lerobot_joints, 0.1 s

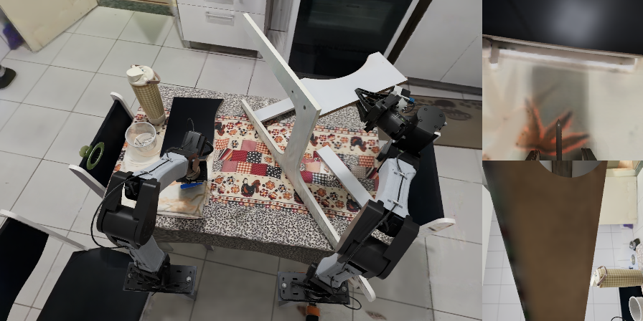R joints -29 93 71 29 -69 99, 439 -294 353, 76 65 4, 1 6 -100, 13. L joints -14 98 55 -32 -7 -21, 337 171 14, 28 6 -96, 15 -99 -2, 26. Camera -103 -14 925, 49 2 -87, 6 -100 1
{"right_j1.pos": -29.4, "right_j2.pos": 92.6, "right_j3.pos": 71.4, "right_j4.pos": 28.6, "right_j5.pos": -69.4, "right_j6.pos": 99.1, "right_grip.pos": 14, "left_j1.pos": -13.6, "left_j2.pos": 97.9, "left_j3.pos": 55.5, "left_j4.pos": -32.3, "left_j5.pos": -7.1, "left_j6.pos": -20.7, "left_grip.pos": 29}

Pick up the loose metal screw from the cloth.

{"right_j1.pos": -29.3, "right_j2.pos": 92.3, "right_j3.pos": 71.6, "right_j4.pos": 26.9, "right_j5.pos": -70.9, "right_j6.pos": 97.9, "right_grip.pos": 0, "left_j1.pos": -13.5, "left_j2.pos": 98.0, "left_j3.pos": 56.0, "left_j4.pos": -32.3, "left_j5.pos": -6.8, "left_j6.pos": -20.6, "left_grip.pos": 28}
